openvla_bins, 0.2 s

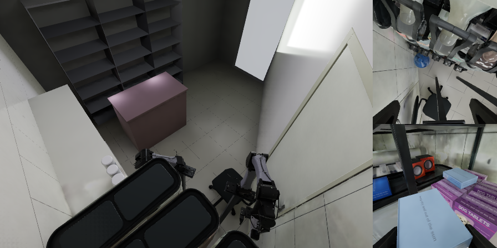R -268 566 1321, 4 87 -50, -100 4 0, 84. L 320 516 886, -19 88 44, -92 -32 24, 92. Camera 1526, 0 -64 -77

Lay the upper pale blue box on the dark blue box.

144 126 131 131 127 127 218 128 128 128 128 128 128 255
